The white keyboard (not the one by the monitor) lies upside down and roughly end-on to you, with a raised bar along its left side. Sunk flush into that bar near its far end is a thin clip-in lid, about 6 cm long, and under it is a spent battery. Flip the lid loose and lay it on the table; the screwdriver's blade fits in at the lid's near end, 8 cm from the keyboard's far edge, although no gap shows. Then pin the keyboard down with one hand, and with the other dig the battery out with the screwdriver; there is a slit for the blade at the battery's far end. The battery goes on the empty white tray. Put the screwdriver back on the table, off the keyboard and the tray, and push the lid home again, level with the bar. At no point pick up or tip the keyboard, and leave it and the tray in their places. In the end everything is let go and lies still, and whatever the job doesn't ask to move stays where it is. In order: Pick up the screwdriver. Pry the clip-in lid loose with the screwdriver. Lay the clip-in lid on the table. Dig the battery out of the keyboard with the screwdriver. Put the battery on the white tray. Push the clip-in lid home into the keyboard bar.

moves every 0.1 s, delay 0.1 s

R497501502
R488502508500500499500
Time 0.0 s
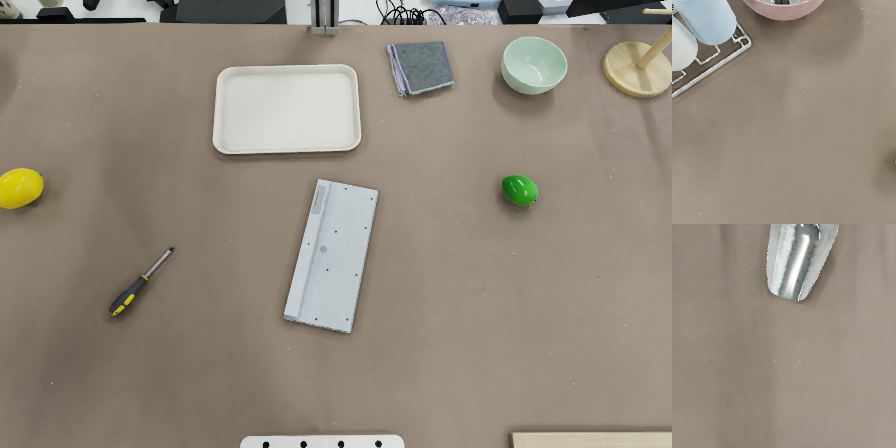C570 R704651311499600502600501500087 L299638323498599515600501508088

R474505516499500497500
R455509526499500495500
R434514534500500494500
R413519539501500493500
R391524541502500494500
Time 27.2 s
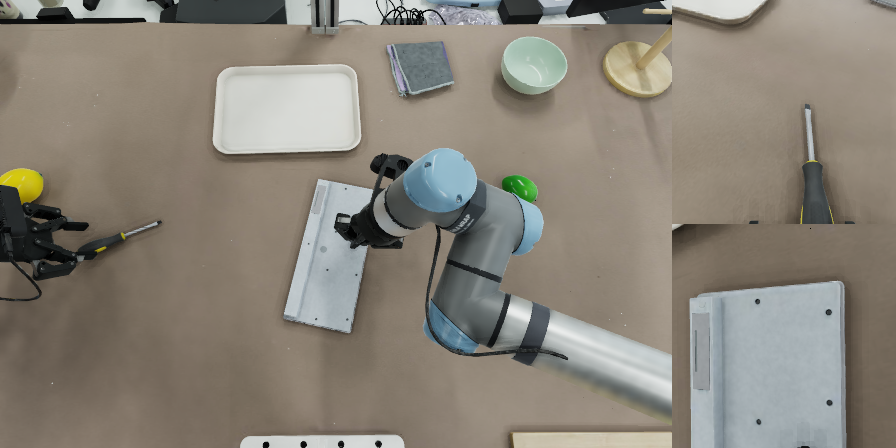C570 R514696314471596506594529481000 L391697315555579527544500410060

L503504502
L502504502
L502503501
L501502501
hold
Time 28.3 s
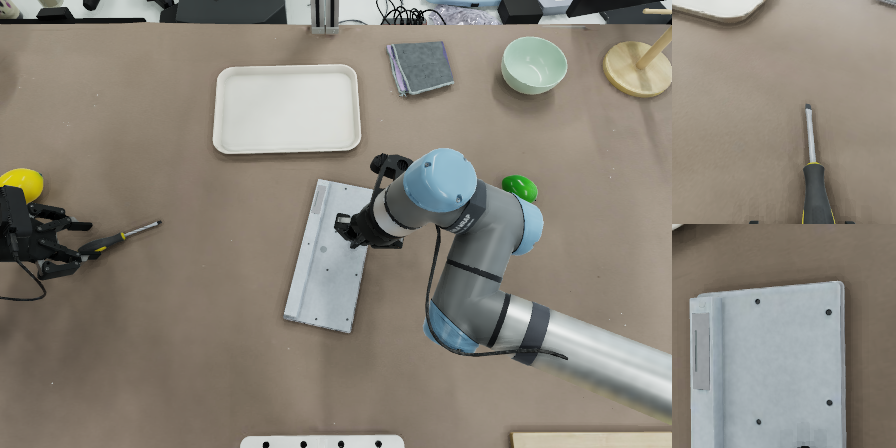C570 R514696314471596506594529481000 L392699315555579527544500410054

L500500500500500500477
L500500500500500500492
hold
hold
hold
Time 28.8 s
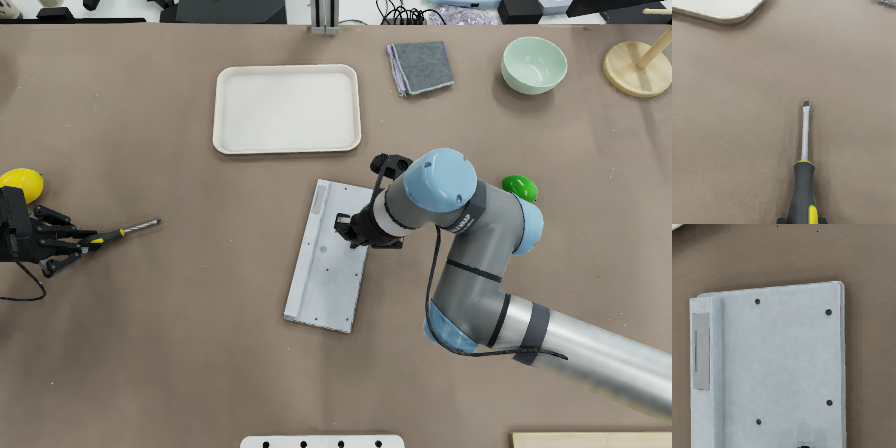C570 R514696314471596506594529481000 L392699315556579527543500410025

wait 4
L500500500500500500540
L500500500500500500540
L500500500500500500540
L500500500500500500540
L500485500500500500540
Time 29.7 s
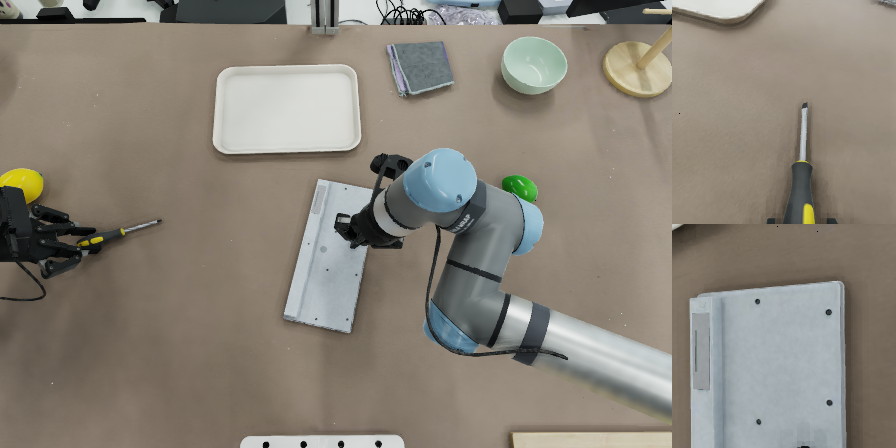C570 R514696314471596506594529481000 L392699315556579527543500410038

L500470500500500500535
L500470500500500500522
L499476500500500500523
L499485500500500500512
L499492500
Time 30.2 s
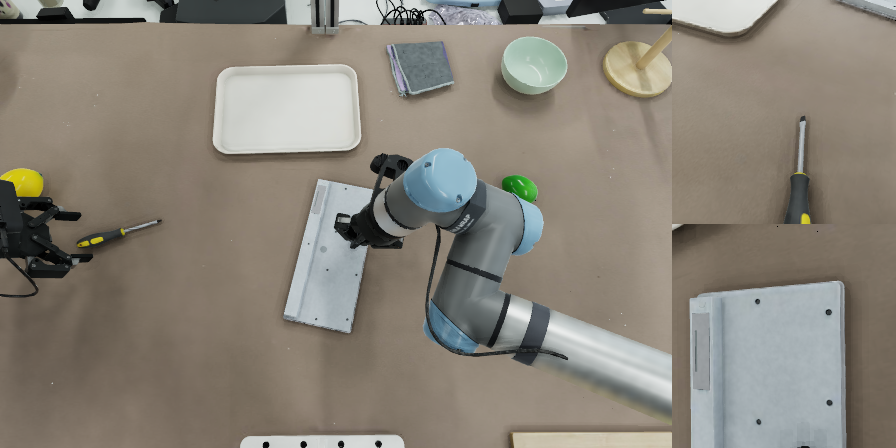C570 R514696314471596506594529481000 L392693315556579527543500410086

L499496500
L499497500
hold
hold
hold
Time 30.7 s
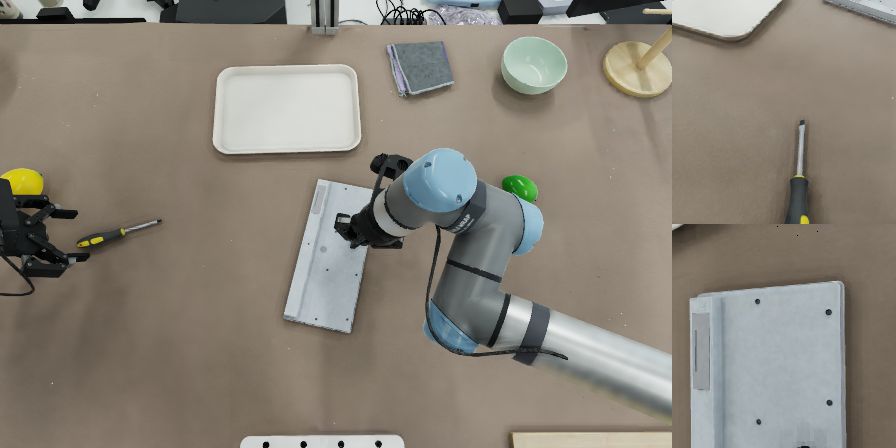C570 R514696314471596506594529481000 L392691315556579527543500410087

hold
L486499495499502502500
L460494484498505504500
L447491478497506505500
L453492480498505505500
L467494485498504503500
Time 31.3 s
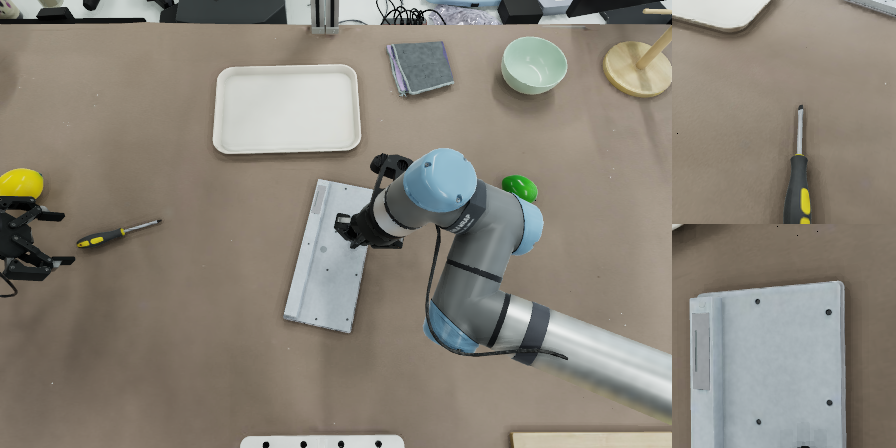C570 R514696314471596506594529481000 L385690312554580524541500409087

L481496491
L491498496
L496499498
hold
hold
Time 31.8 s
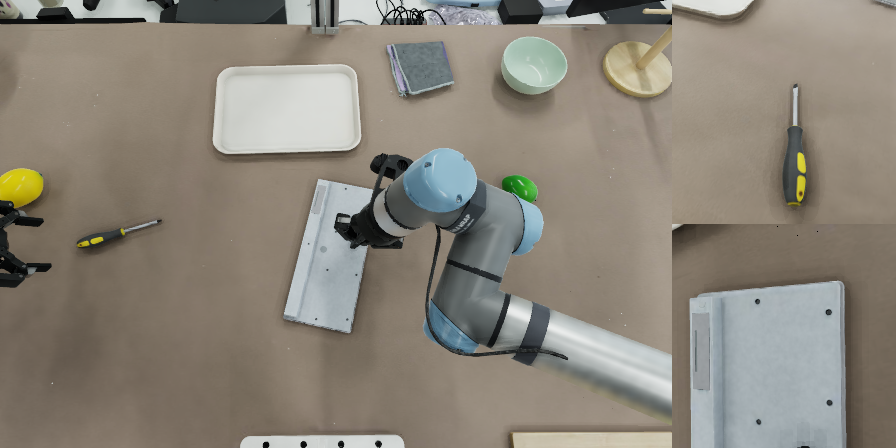C570 R514696314471596506594529481000 L379689309553582522538500408087

hold
hold
hold
L505503501501500500476
L510505502501500499476
L515507503501501498476
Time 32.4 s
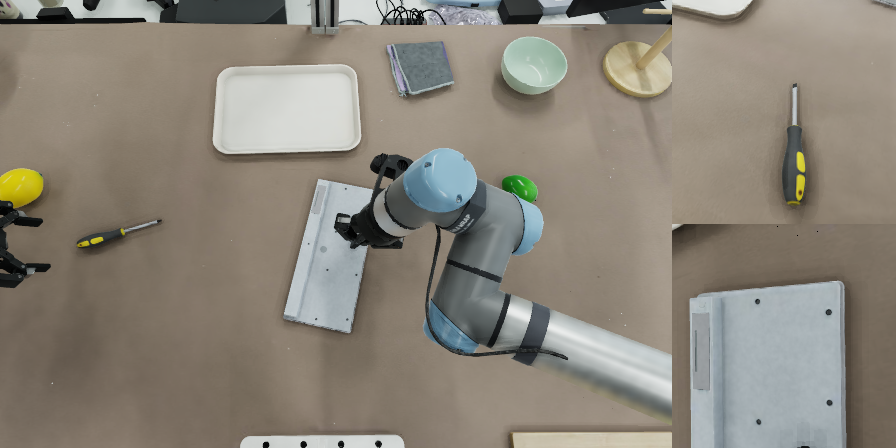C570 R514696314471596506594529481000 L379689309553582522538500407087

L518508503
L520508503501502498489
L520508503
L516506503
L515506503501501498500
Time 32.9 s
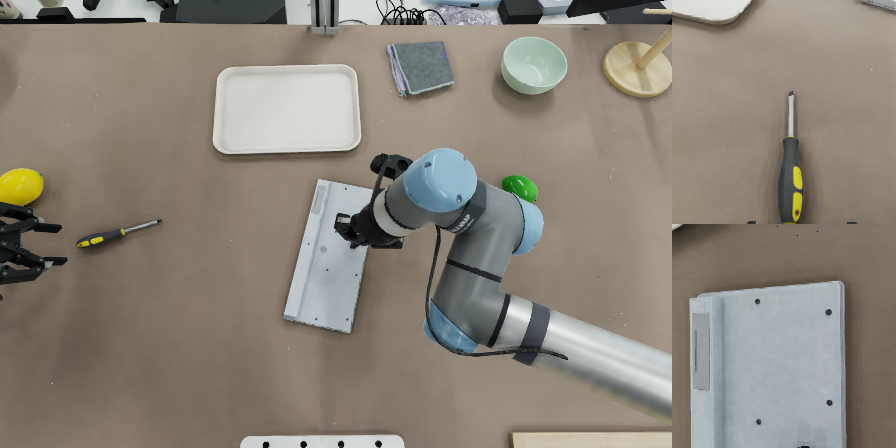C570 R514696314471596506594529481000 L384691310555581522537500407063

L514506503
L512506502
L511506502
L511506502500501499500
L510507502
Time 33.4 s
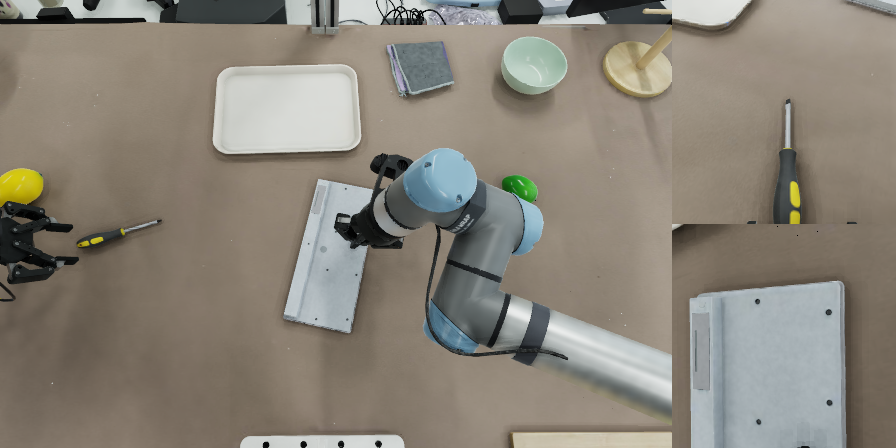C570 R514696314471596506594529481000 L387692311556580522536500407063

L509506502
L508506502
L508506502
L507506501500500499500
L507506501
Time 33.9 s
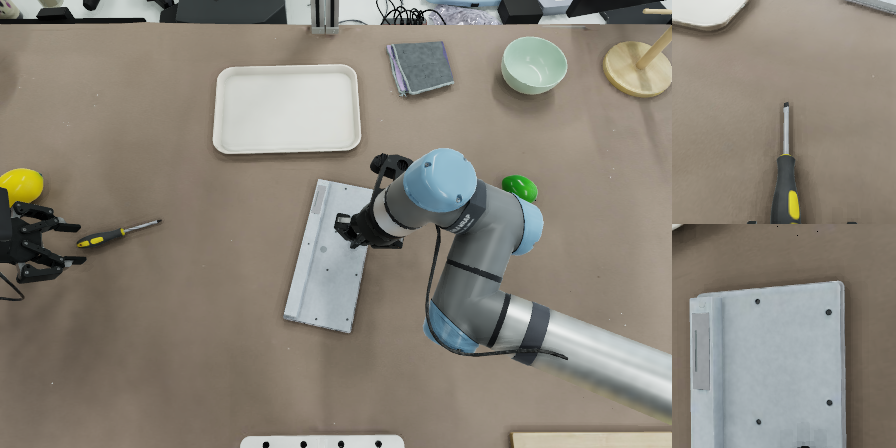C570 R514696314471596506594529481000 L390694312557579521535500406063

L506506501
L506505501
L505505501
L504504501
L504503501
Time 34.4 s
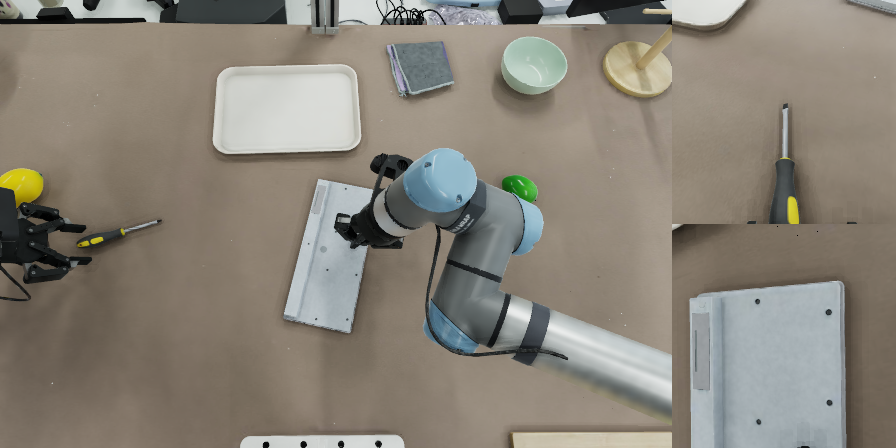C570 R514696314471596506594529481000 L391696312557579522535500406063

L503503501
L503503501
L503504501
L503504501
L504504501
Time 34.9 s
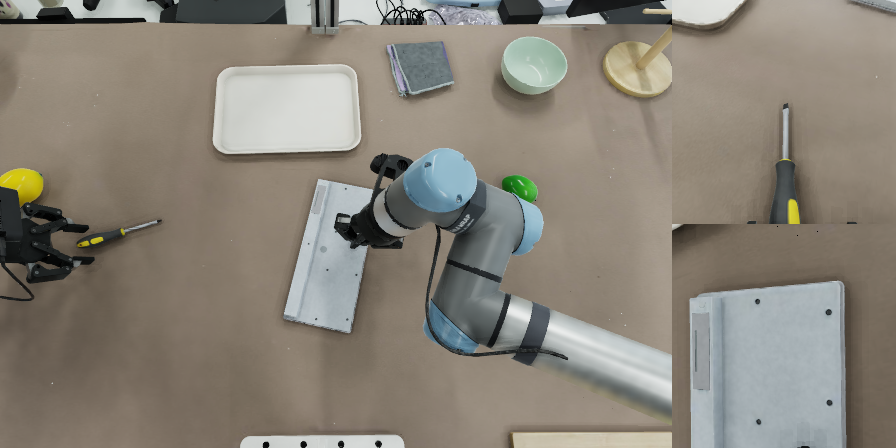C570 R514696314471596506594529481000 L392697312557579522535500406063

L504504500
L504504500
L503504500
L503504501
L503503501
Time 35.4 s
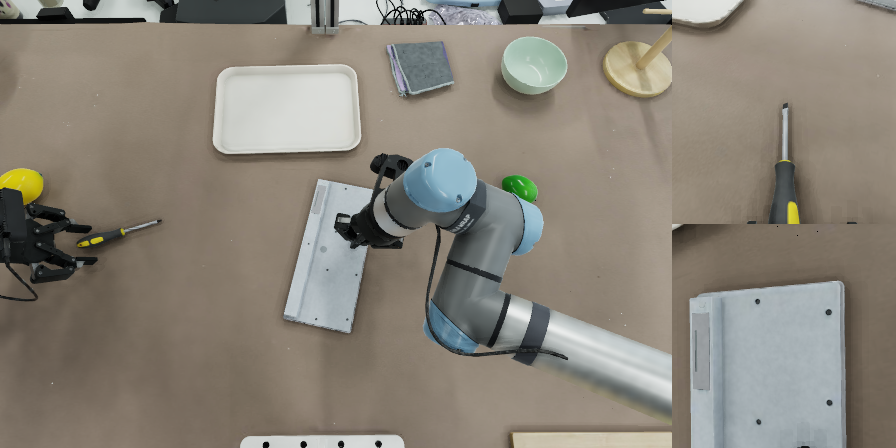C570 R514696314471596506594529481000 L392698312557579522535500406063

L502502501
L502502500
L502501500
hold
L501501500500500500462
L501501500500500500462
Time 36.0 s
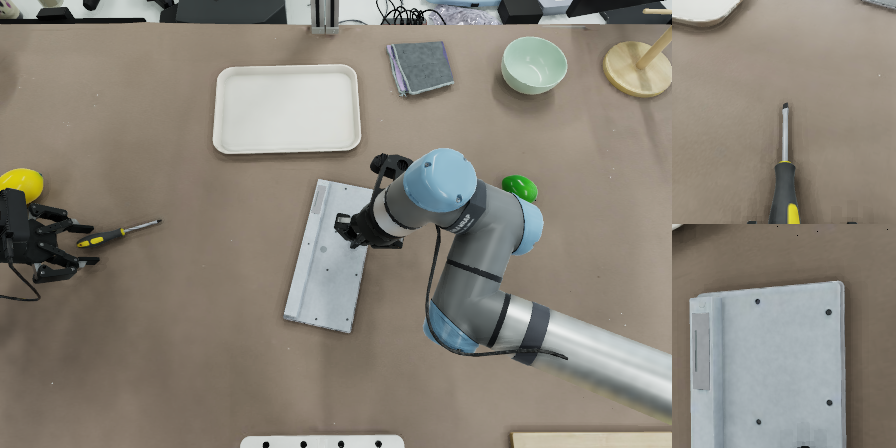C570 R514696314471596506594529481000 L393698313557579522535500406063

L500500500500500500462
hold
L500500500500500500474
L500500500500500500489
hold
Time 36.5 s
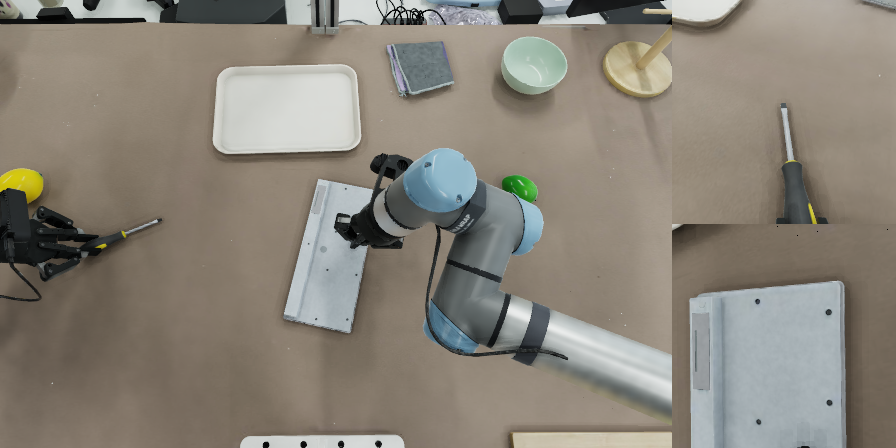C570 R514696314471596506594529481000 L393698313557579522535500406025

hold
hold
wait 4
L500500500500500500540
L500500500500500500540
L500500500500500500540
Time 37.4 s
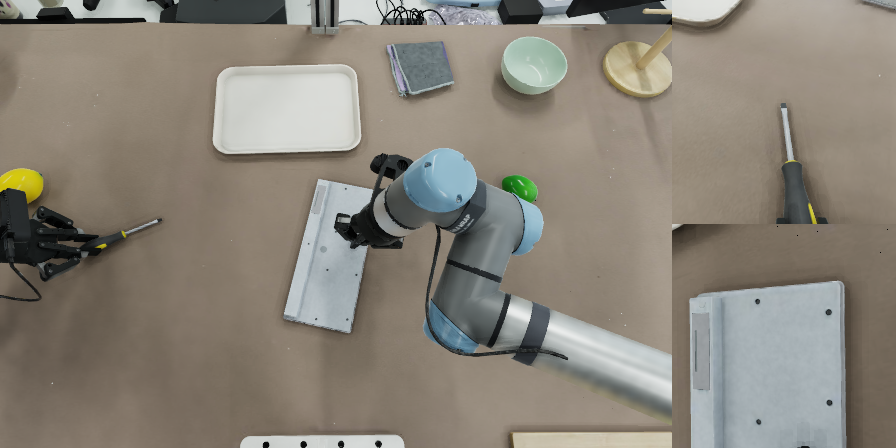C570 R514696314471596506594529481000 L393698313557579522535500406025

L500500500500500500540
L500485500500500500540
L500470500500500500536
L500470500500500500523
L499475500500500500523
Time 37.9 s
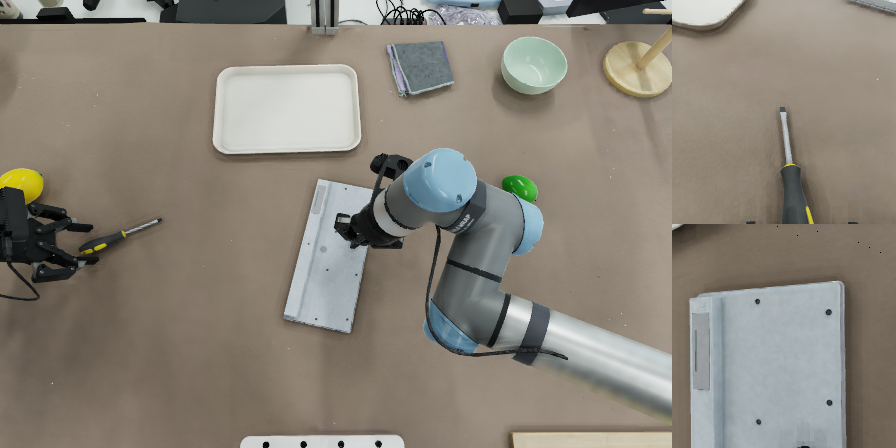C570 R514696314471596506594529481000 L393696313558579521535500406070

L499485500500500500512
L499492500
L499496500
L499498500
hold
